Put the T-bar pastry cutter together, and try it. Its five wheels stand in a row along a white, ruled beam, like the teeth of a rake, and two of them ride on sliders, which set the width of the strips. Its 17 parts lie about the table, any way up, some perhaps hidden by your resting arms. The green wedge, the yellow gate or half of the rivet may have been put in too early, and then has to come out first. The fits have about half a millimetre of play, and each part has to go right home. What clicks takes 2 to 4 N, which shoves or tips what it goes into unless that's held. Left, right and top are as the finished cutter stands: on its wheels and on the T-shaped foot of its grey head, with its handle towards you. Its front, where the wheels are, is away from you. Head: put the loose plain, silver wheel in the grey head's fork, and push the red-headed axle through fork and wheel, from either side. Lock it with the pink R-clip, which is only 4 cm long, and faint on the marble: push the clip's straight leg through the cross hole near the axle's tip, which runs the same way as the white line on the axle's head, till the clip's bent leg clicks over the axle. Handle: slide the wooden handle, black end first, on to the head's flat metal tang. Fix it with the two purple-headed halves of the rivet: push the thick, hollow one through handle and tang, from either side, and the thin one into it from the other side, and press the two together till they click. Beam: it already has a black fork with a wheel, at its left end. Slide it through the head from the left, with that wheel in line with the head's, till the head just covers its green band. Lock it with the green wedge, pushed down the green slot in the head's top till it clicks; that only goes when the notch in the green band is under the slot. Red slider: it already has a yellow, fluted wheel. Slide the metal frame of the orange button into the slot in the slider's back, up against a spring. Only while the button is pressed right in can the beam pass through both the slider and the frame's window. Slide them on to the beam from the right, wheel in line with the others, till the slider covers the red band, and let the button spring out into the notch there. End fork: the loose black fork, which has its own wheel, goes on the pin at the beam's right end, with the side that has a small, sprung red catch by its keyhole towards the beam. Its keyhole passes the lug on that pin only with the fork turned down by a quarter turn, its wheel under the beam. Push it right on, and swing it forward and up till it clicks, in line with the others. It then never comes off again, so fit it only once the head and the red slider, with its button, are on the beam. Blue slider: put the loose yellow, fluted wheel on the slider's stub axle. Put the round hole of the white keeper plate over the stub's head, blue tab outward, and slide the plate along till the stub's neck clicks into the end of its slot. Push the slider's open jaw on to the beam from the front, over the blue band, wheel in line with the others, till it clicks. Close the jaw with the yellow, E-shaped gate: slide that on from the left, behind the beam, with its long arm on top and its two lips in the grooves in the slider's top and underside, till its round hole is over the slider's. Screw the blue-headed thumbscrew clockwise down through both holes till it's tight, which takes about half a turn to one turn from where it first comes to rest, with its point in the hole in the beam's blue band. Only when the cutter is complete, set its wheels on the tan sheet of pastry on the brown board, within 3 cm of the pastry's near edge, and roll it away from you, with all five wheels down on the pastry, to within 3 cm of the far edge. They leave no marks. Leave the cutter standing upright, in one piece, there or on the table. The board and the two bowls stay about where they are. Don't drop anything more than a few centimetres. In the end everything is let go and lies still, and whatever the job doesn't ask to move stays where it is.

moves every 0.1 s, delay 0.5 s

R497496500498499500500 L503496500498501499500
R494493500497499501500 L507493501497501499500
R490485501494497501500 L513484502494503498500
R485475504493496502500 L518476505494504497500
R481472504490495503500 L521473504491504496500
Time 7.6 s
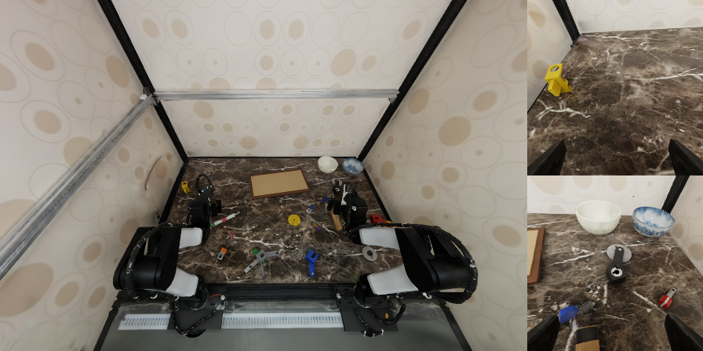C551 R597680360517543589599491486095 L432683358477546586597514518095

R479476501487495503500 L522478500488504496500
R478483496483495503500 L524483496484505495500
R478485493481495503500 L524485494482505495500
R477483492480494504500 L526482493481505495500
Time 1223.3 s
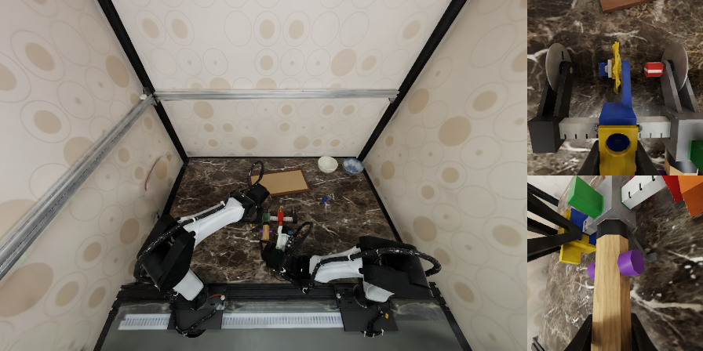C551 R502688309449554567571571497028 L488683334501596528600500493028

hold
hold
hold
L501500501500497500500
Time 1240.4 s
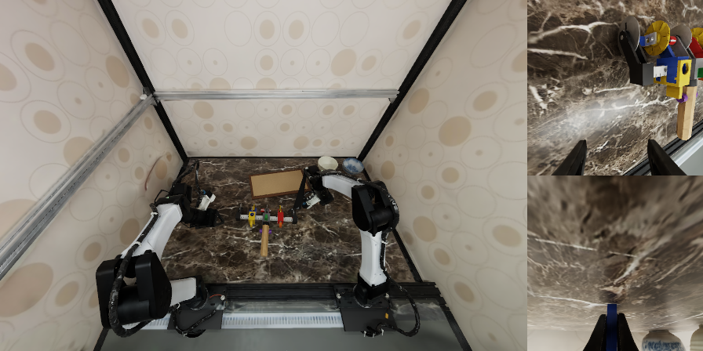C551 R583698367542589515466501594007 L454673325548585519588453489056

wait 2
R500492500
R500486500
R500479500
R500475500
R500471500
R500469499
R500473499
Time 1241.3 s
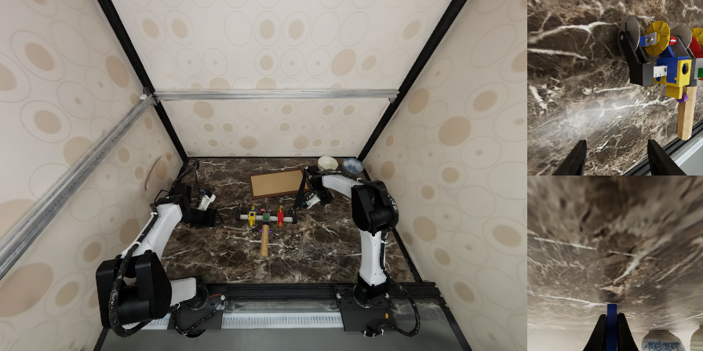C551 R583697367543589514466501594007 L454673325548585519588453489056

R501477499
R500480499
R500480500503500501494
R499480502504500502494
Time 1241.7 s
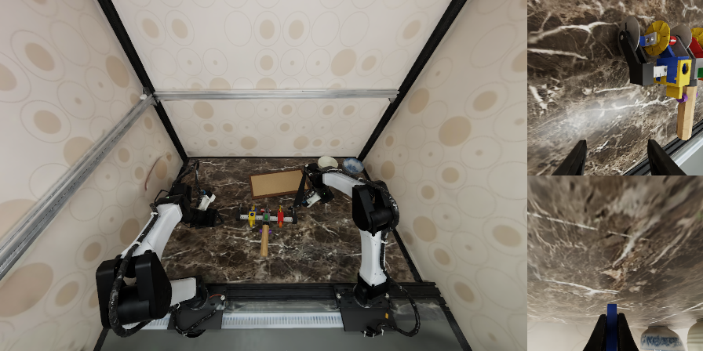C551 R583693367543589513466503594007 L454673325548585519588453489056

R499480502504500502494
R499480503505500502494
R499480503505500502494
R499480503505500502494
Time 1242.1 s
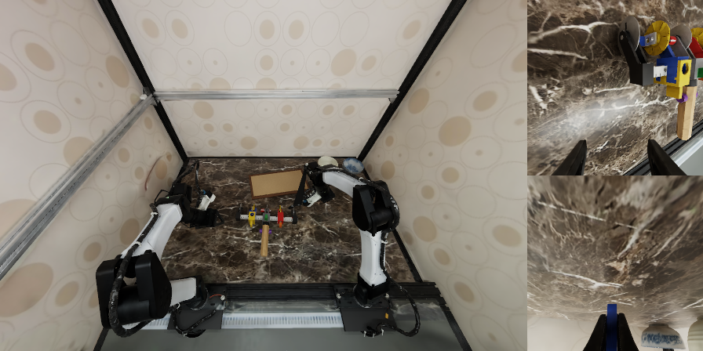C551 R583692366544589511466505594007 L454673325548585519588453489056

R499481503505500502494
R499481503505500502494
R499481503505500502494
R499481503505500502494
R491472500504501504494
R484465497503502507494
R467460491501504513494
R454459484499506518494
R441460477497506521494
R436462472495507523494
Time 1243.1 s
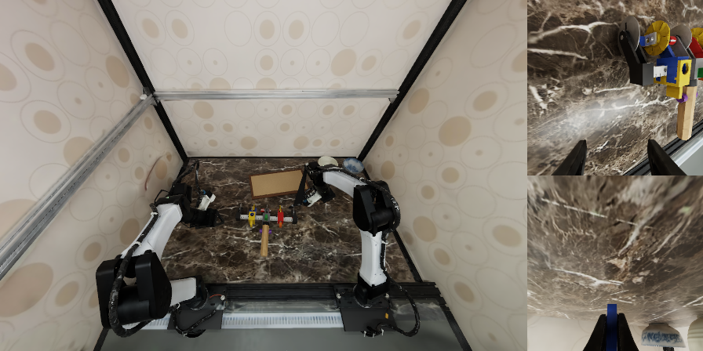C551 R583690367543589513466503594007 L454673325548585519588453489056

R441468471494507523494
R448474472493508521494
R453478473494507519494
R453479475494507519494
